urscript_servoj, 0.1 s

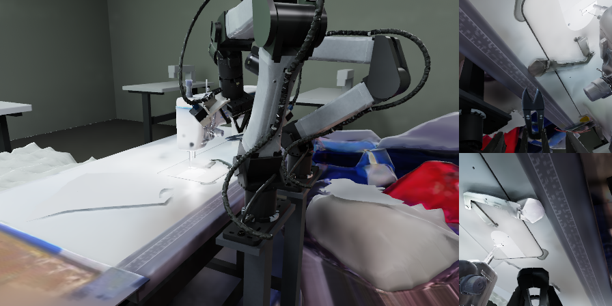R joints -12 35 37 -71 -11 105, 137 -131 132, 39 11 -91, -84 44 -31, 21. L joints -45 67 56 -57 11 -106, 161 -70 162, 11 -39 -91, 84 -45 30, 51. Camera -224 713 332, 44 -86 -27, -89 -46 1
servoj([-0.2178, 0.6076, 0.6533, -1.2396, -0.1991, 1.8295]) # right
rq_move(199) # right
servoj([-0.7798, 1.1769, 0.9720, -0.9913, 0.2000, -1.8525]) # left
rq_move(114) # left

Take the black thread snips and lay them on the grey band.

servoj([-0.2178, 0.6063, 0.6533, -1.2388, -0.1990, 1.8295]) # right
rq_move(232) # right
servoj([-0.7757, 1.1771, 0.9639, -0.9859, 0.2057, -1.8474]) # left
rq_move(117) # left
